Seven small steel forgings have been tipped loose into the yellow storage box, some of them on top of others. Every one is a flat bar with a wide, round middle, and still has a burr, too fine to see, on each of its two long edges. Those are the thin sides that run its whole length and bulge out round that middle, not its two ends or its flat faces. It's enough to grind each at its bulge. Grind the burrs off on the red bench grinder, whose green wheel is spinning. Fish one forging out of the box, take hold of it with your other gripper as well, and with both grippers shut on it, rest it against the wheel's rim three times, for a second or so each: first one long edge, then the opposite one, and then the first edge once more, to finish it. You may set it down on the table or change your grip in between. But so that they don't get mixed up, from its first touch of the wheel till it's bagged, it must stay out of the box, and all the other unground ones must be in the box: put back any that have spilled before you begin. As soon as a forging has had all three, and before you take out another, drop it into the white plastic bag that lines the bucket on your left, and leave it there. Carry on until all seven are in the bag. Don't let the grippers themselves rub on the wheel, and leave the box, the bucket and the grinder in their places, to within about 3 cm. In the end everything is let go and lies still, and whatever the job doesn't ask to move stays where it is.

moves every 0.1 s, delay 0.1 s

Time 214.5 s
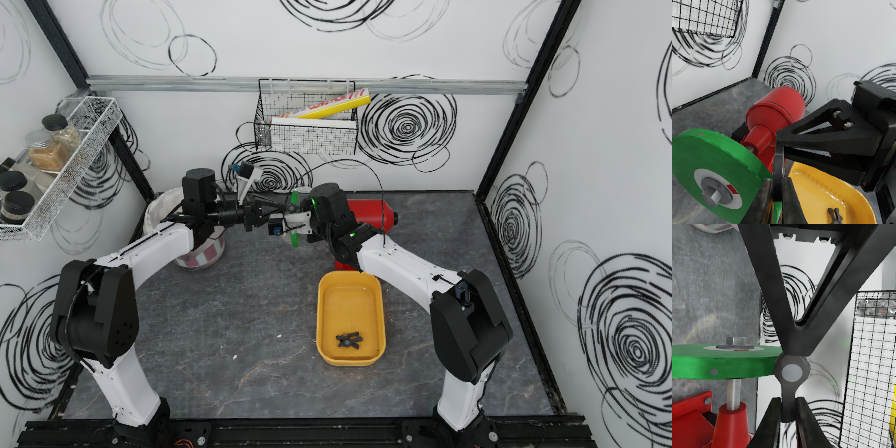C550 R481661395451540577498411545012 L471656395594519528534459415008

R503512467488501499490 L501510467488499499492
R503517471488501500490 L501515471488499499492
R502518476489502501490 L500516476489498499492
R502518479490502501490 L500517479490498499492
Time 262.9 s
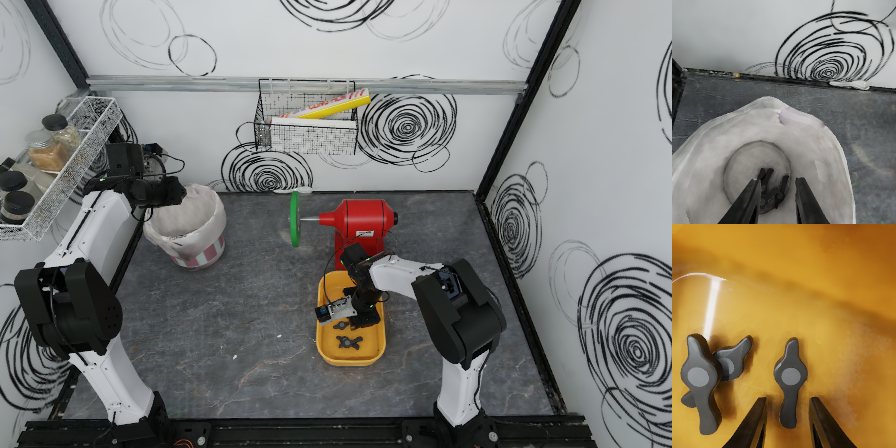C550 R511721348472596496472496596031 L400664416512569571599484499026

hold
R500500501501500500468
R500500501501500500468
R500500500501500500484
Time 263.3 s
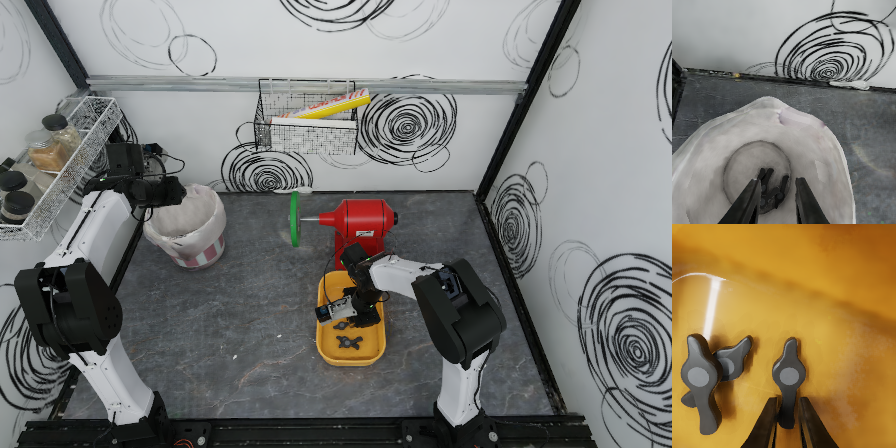C550 R511721348472596495472497596017 L400664416512569571599484499026

R500499501501500500483
R500500501501500500483
R500499501
R500498501
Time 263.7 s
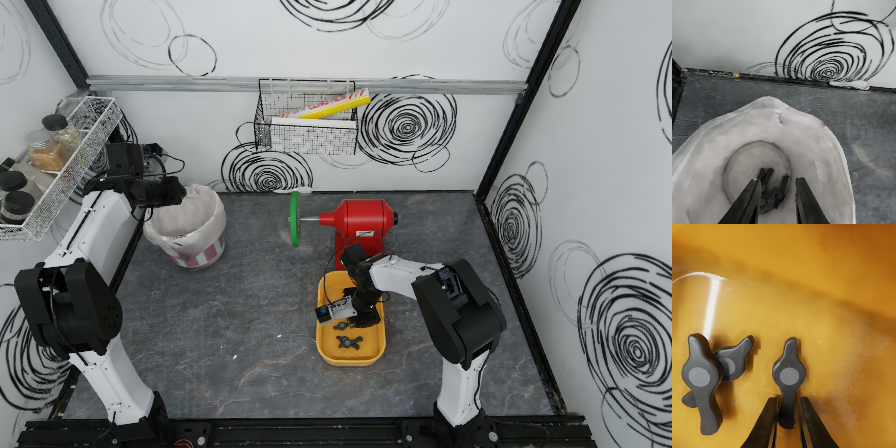C550 R511721348472596495472497596017 L400664416512569571599484499026

R501490501
R502482502
R505469503
R506458505
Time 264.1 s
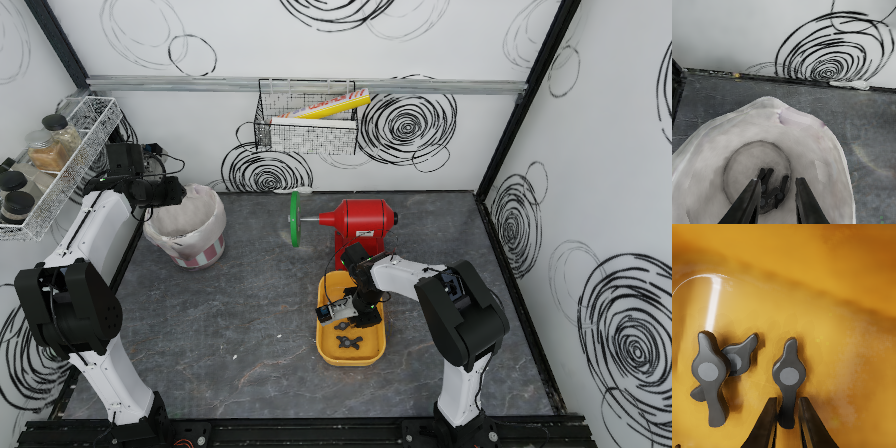C550 R512719347473596495472497596017 L400664416512569571599484499026

R504462506
R505471504
R505486499
R504493499
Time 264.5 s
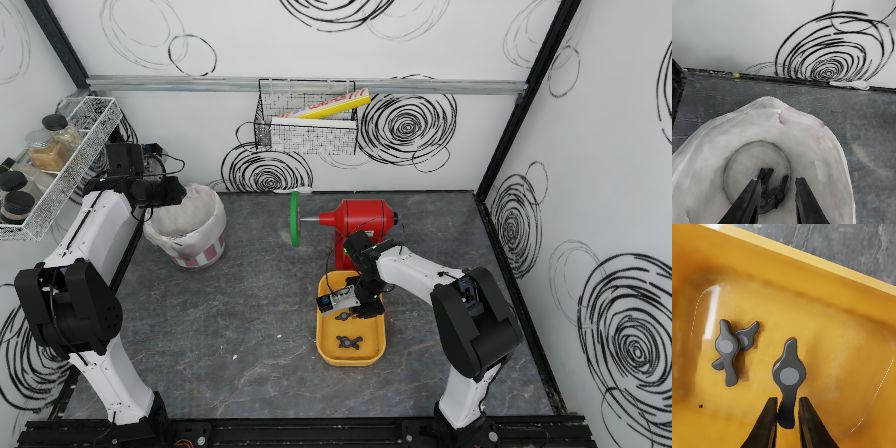C550 R512709348472596497473495596017 L400664416512569571599484499026

R502494502
R500494504
R499494506
R499494506
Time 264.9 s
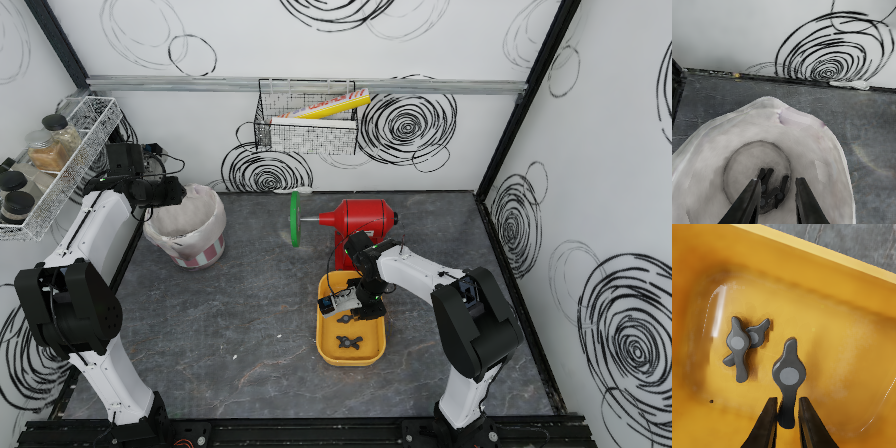C550 R513709347473596495473497596017 L400664416512569571599484499026

R499495506
R500497503
hold
hold
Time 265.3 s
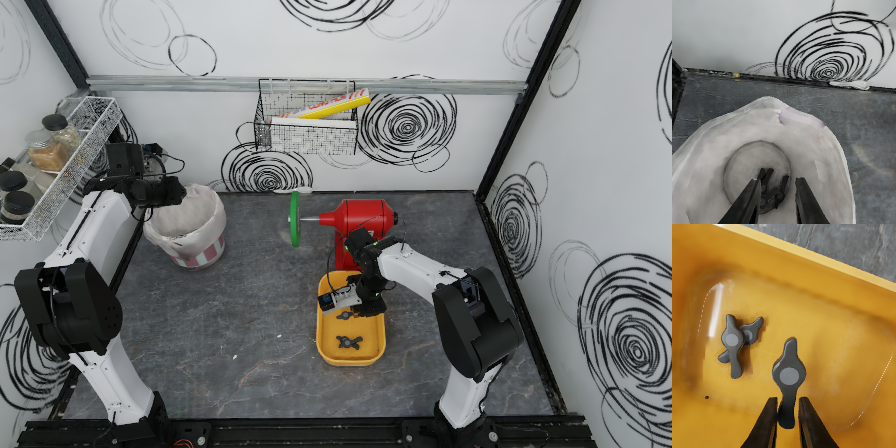C550 R513707349472596496472496596017 L400664416512569571599484499026

hold
hold
hold
hold
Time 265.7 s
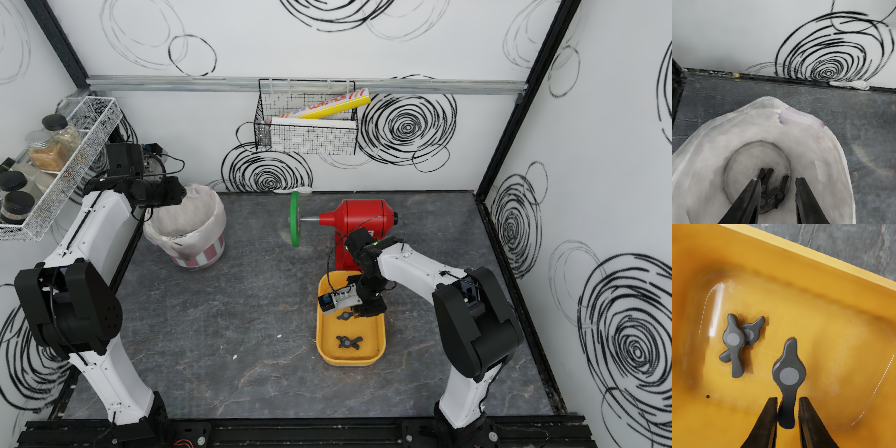C550 R513707348473596496472496596017 L400664416512569571599484499026

hold
hold
hold
hold
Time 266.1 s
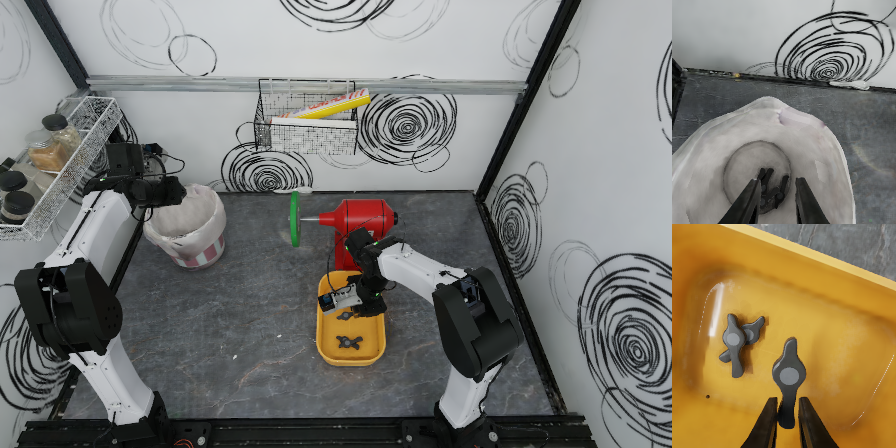C550 R513707348473596496472496596017 L400664416512569571599484499026

hold
hold
hold
hold
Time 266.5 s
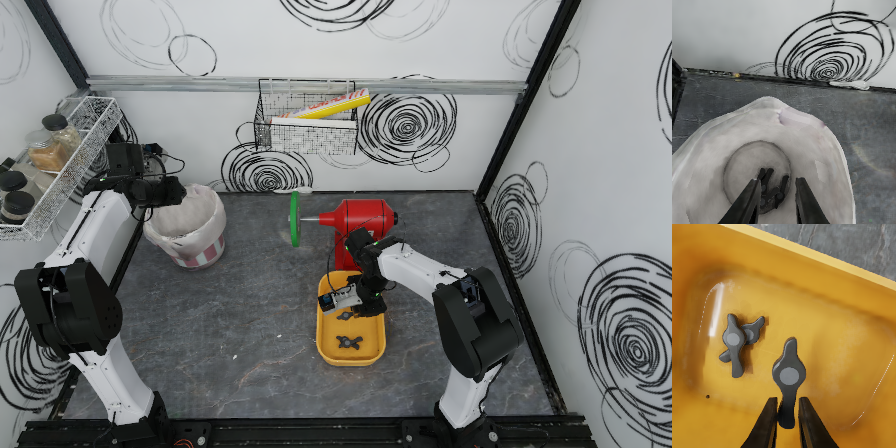C550 R513707348473596496472496596017 L400664416512569571599484499026

hold
hold
hold
hold
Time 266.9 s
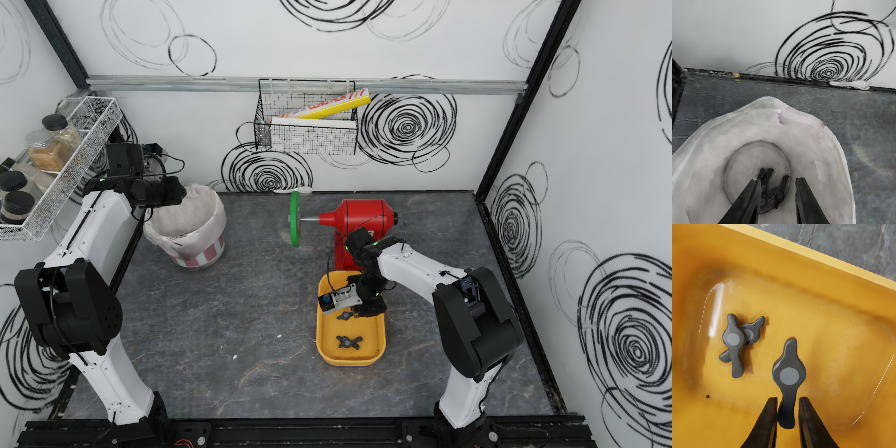C550 R513707348473596496472496596017 L400664416512569571599484499026

hold
hold
hold
hold
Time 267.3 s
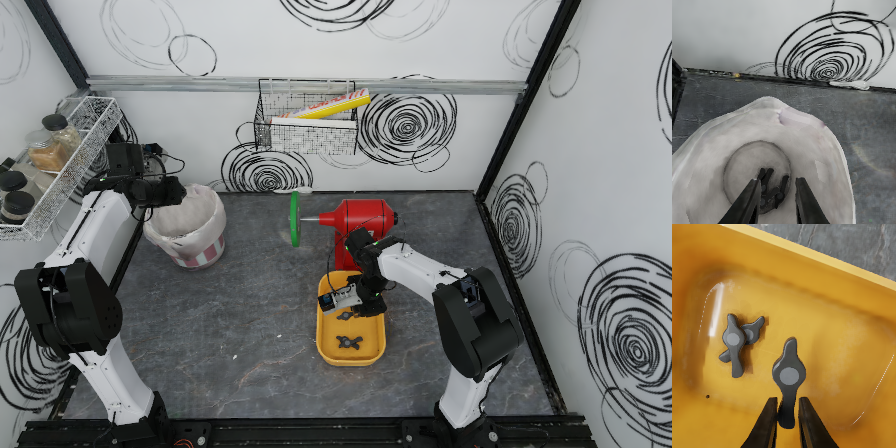C550 R513707348473596496472496596017 L400664416512569571599484499026

hold
hold
hold
hold
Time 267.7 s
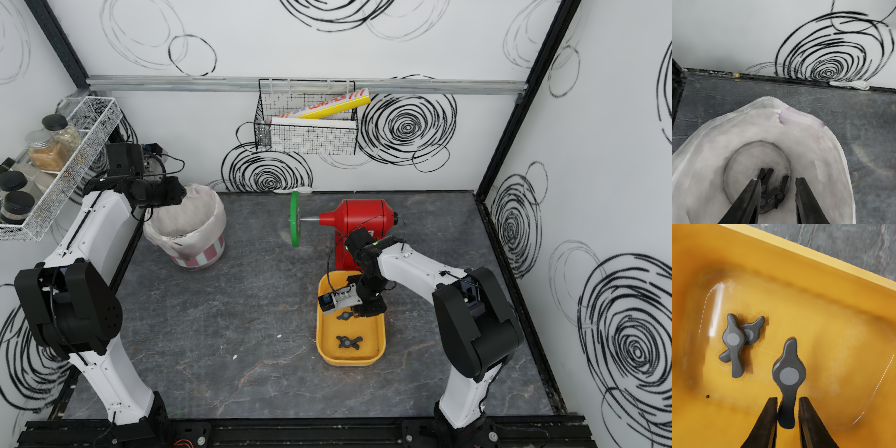C550 R513707348473596496472496596017 L400664416512569571599484499026

hold
R494495505502501501490 L506500497500502498500
R488490511504502503490 L512500494500504496500
R479484519508503506490 L521500489500508492500
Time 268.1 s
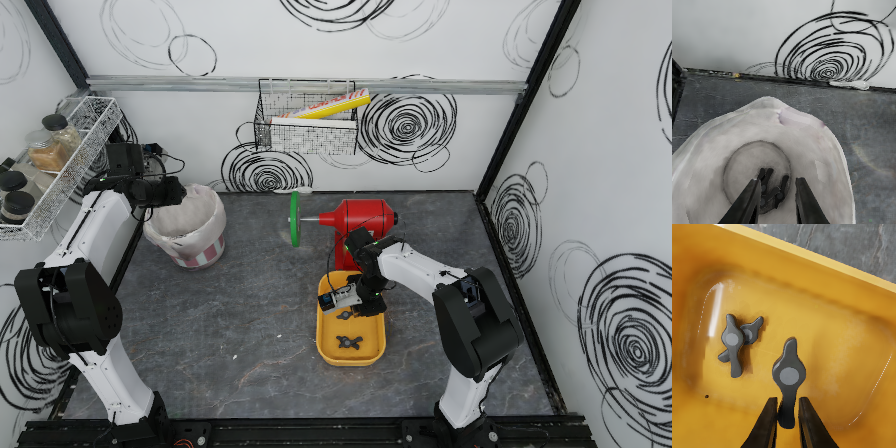C550 R513707349472596496472496596017 L400664416512569571599484499026

R473482524511504507490 L529499484500511489500
R468481526512504509490 L533495482501512487500
R464482529513504510490 L536492481502513486500
R463483532514505511490 L539492481502514485500
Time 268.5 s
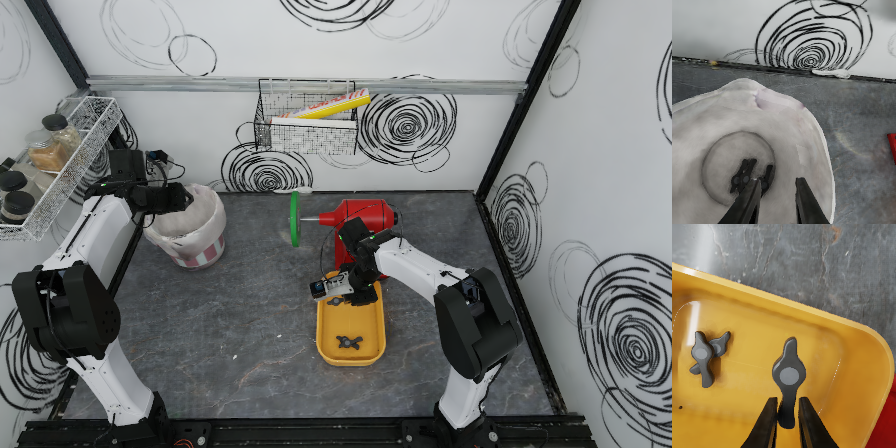C550 R506701356466594507476484596017 L406667412524570568596475492026

R461486534515505512490 L542493481502515485500
R459489536514505513490 L543494481502515484500
R459492538514505513490 L542494481501515484500
R459493539514505513490 L541494481501515484500
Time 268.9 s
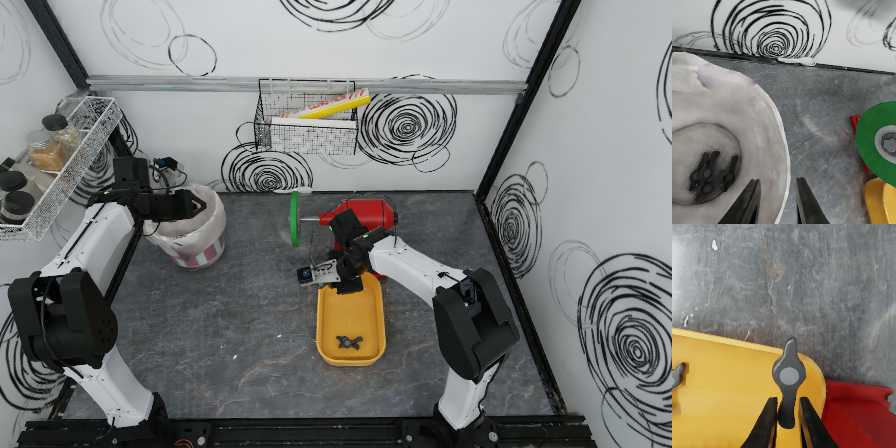C550 R496696365456588521482469593017 L416668406542566563590461481026

R459491539514505514490 L543495480501516484500
R459488541514505515490 L546498477501517483500
R465487537513504513490 L541497479501515484500
R473489532510503510490 L541499479501515484500
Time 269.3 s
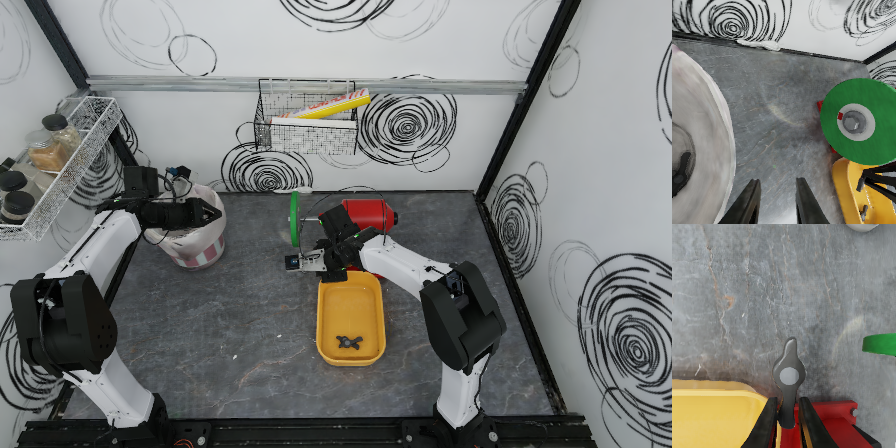C550 R487694375448579532490457590017 L428670401559560554580448471026

R479490526507502507490 L541499479500516483500
R483493521505502506490 L537499480500515485500
R487497514504501504490 L538502479500515484500
R491501509503501503490 L539507478499516484500
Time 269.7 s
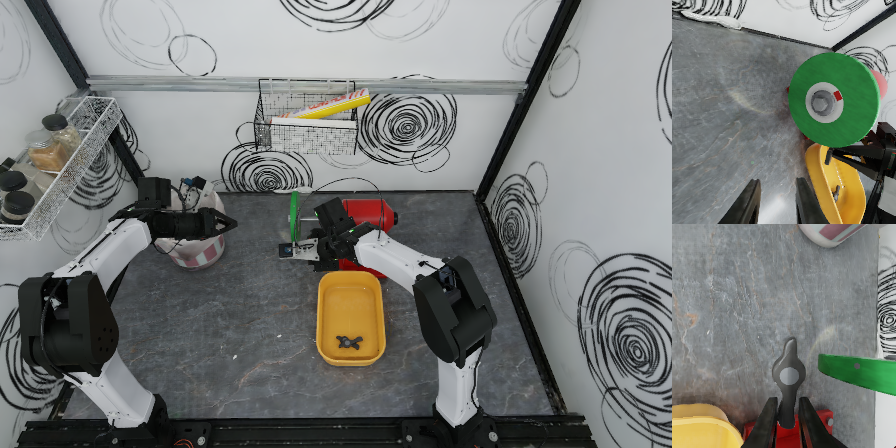C550 R482690381444574538494451587017 L438673395573552545568437463026

R492502508502501502490 L537509479499515485500
R492502507502501502490 L538511480499515485500
R493503507502501502490 L537516481498515484500
R493503507502501502490 L536521481496515485500
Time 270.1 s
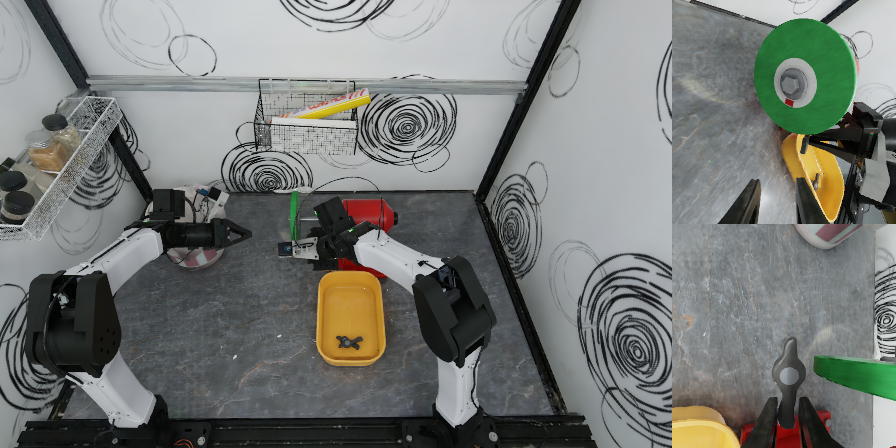C550 R482690382444574538494451587017 L447675390583544535556429457026

R494502506 L536524484496514486500
R495501504 L534521487497512488500
R496498502 L530516489498510490500
R498497501 L527511494499507492500
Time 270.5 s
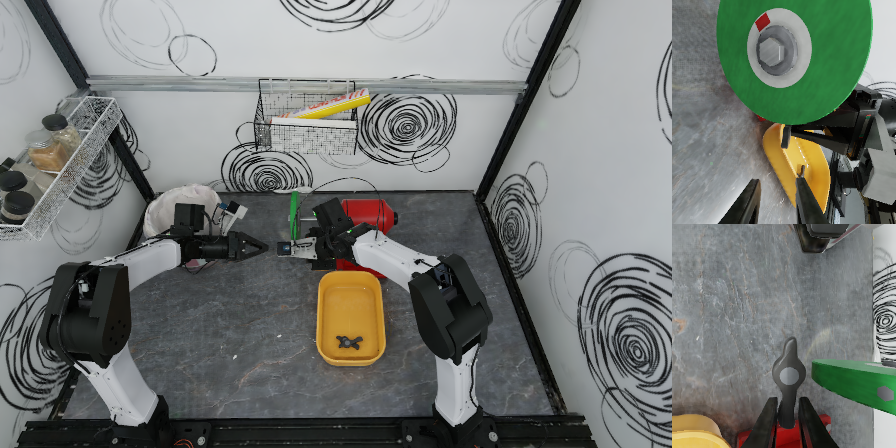C550 R480691383443572539496450586017 L459684384591535522541421455026

L523508498500505494500
L517506499500503496500
L514507499499502497500
L513508498499502498500
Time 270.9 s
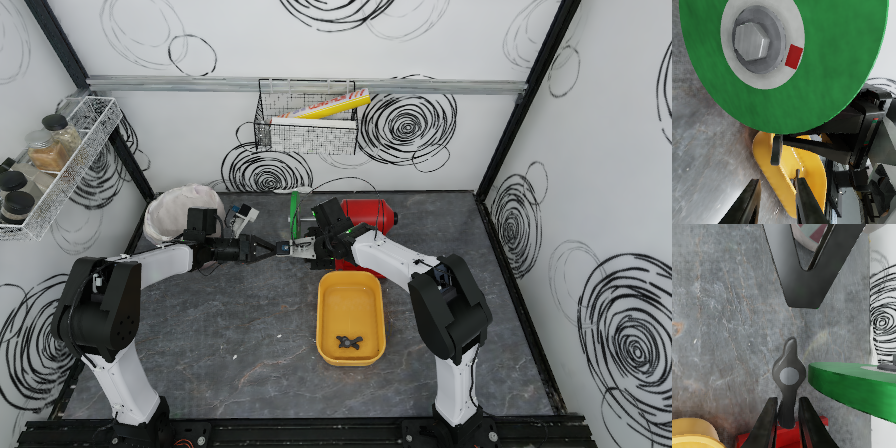C550 R480691383443572540496449586017 L465685384593530519536420452026

L513510499498502498500
L510511498
L508512499
L509511499
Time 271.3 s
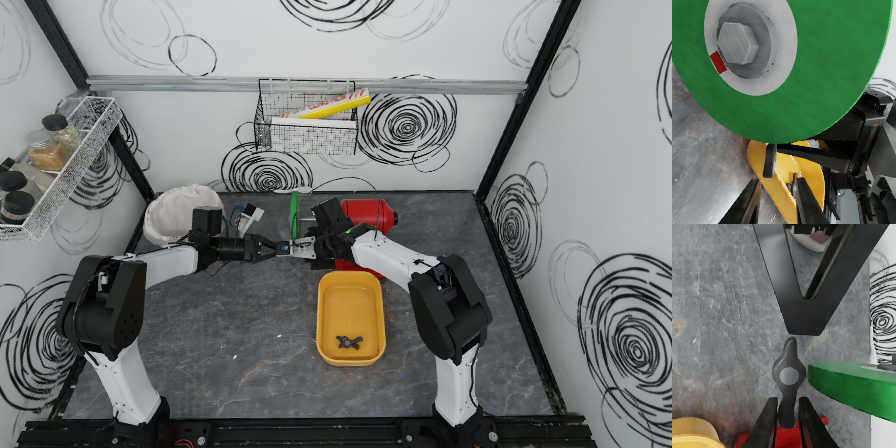C550 R480691384443572540496449586017 L468685385594529518534419452026

L511512499
L510513498
L507512499
L505511499
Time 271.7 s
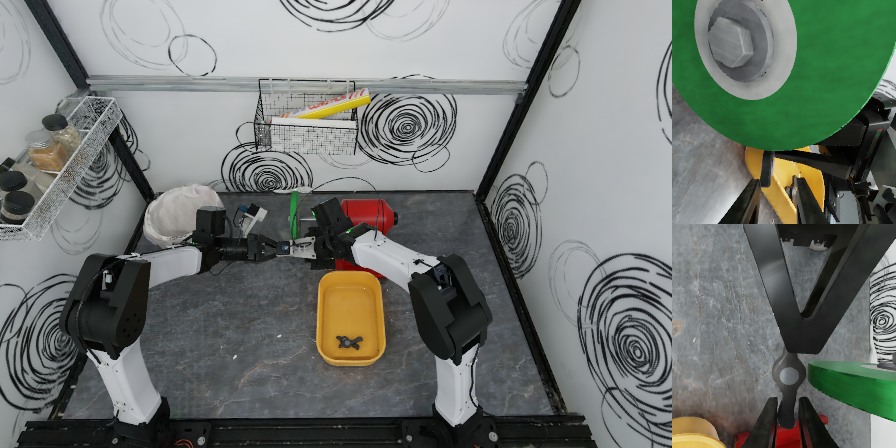C550 R480691384443572540496449586017 L470685385594528518533419452026

L505511498
L504511498
L504511498
L504511497
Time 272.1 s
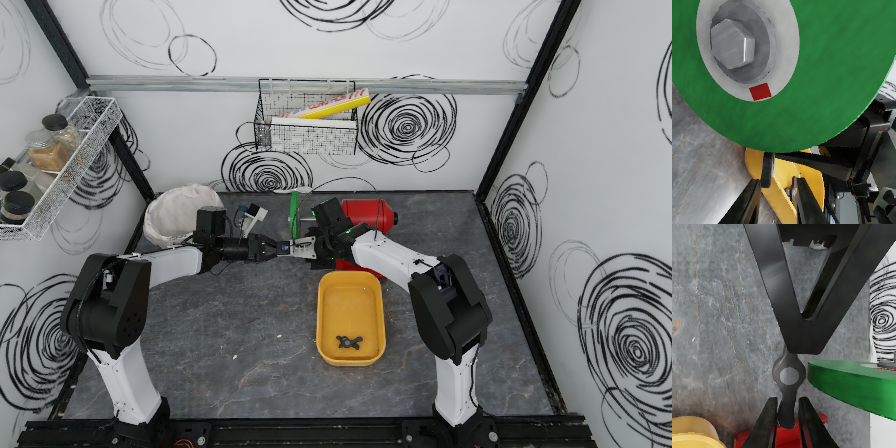C550 R480691384444572541496449586017 L470685385594528518533419452026

L504510497
L501506498
hold
hold
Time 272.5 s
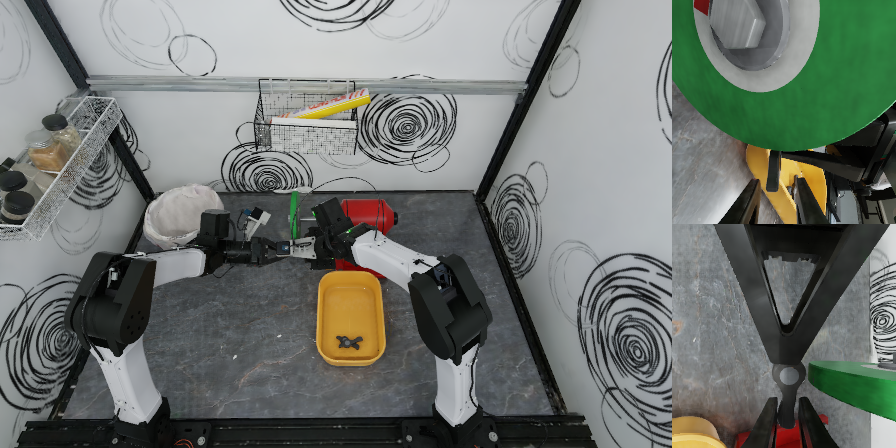C550 R480691384443572540496449586017 L472688384594529516533418453026

hold
hold
hold
hold
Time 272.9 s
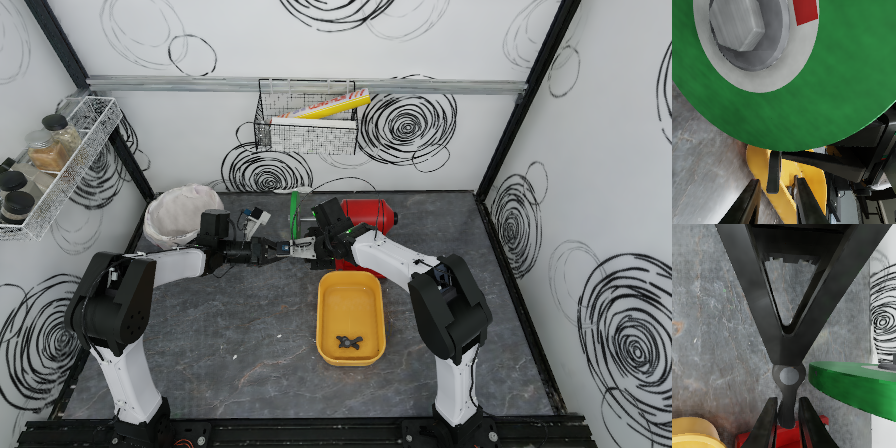C550 R480691383443572540496449586017 L472688384594529517533418453026

hold
hold
hold
hold
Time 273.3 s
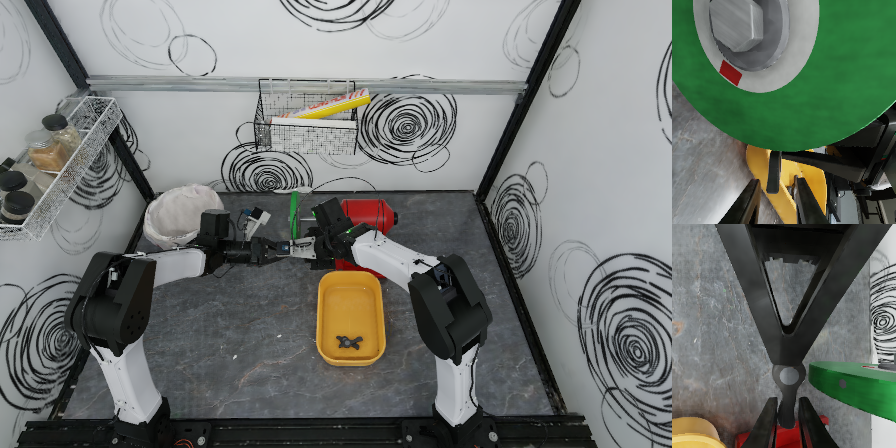C550 R480691383443572540496449586017 L472688384594529517533418453026

hold
hold
hold
hold
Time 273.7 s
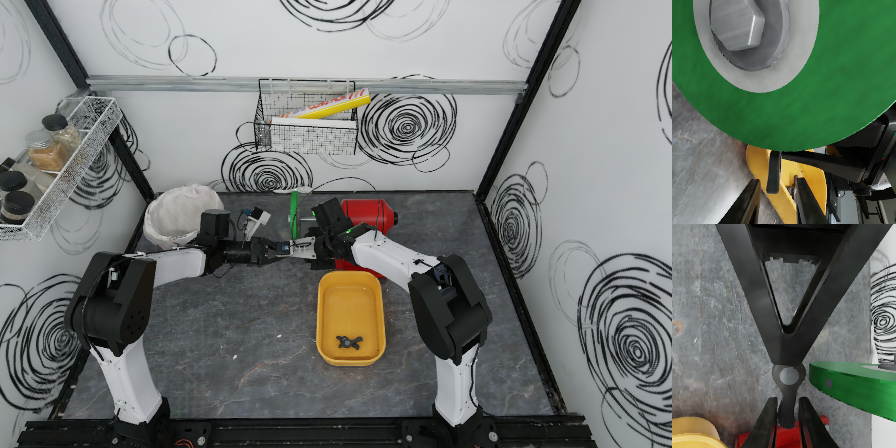C550 R480691383443572540496449586017 L472688384594529517533418453026

hold
hold
hold
hold
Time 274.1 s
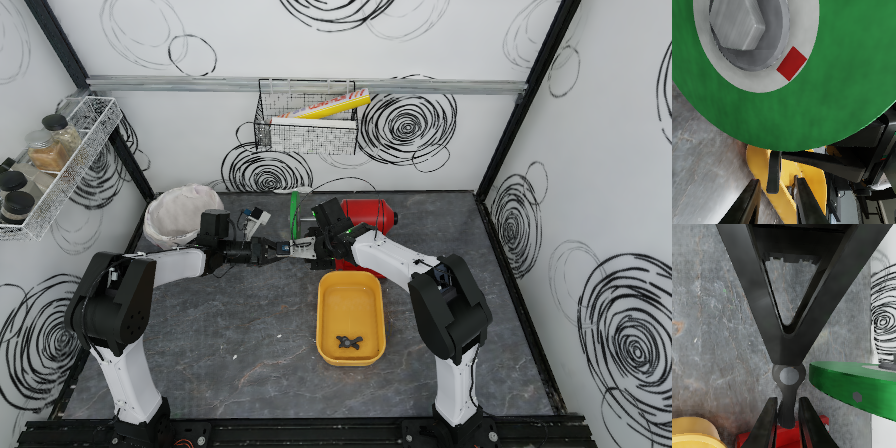C550 R480691383443572540496449586017 L472688384594529517533418453026

hold
hold
hold
hold
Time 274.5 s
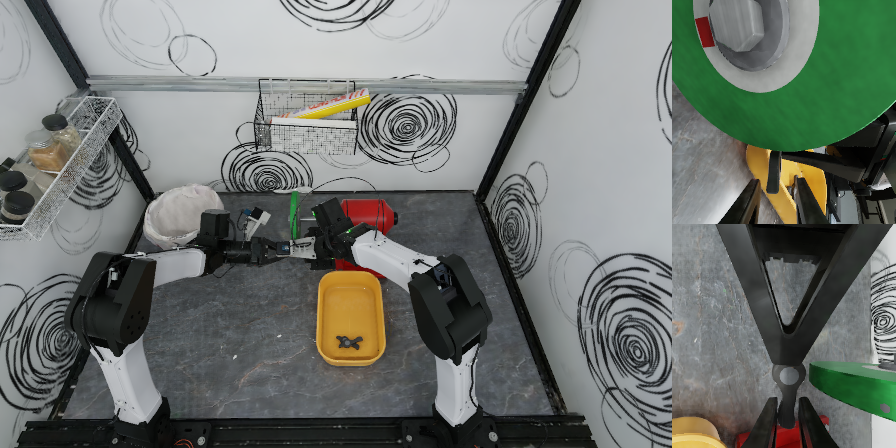C550 R480691383443572540496449586017 L472688384594529517533418453026

hold
hold
hold
hold
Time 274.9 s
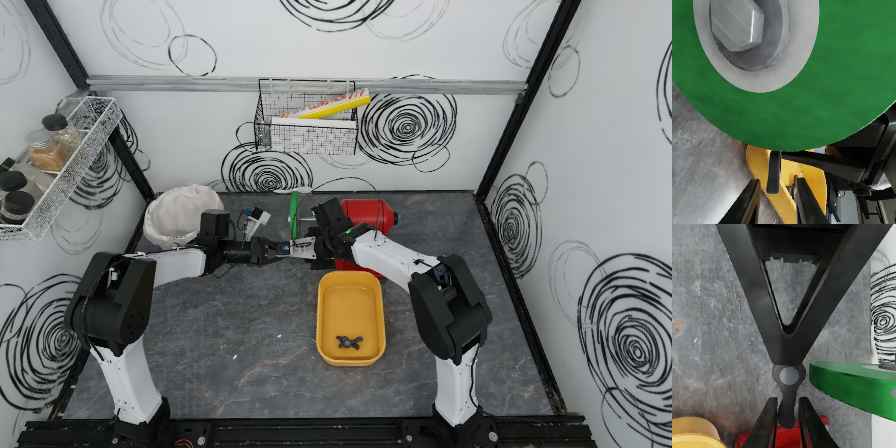C550 R480691383443572540496449586017 L472688384594529517533418453026

hold
hold
hold
hold
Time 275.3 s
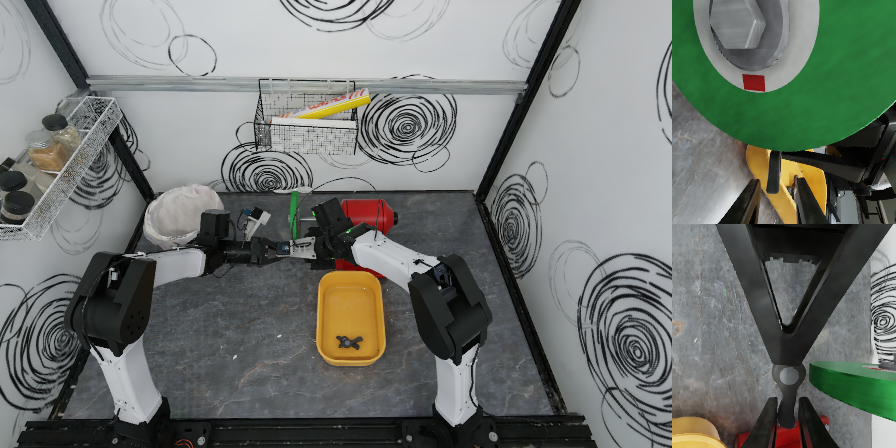C550 R480691383443572540496449586017 L472688384594529516533418453026

L500500501
L500500502
L501500503
L501500503
L501500504500500500473
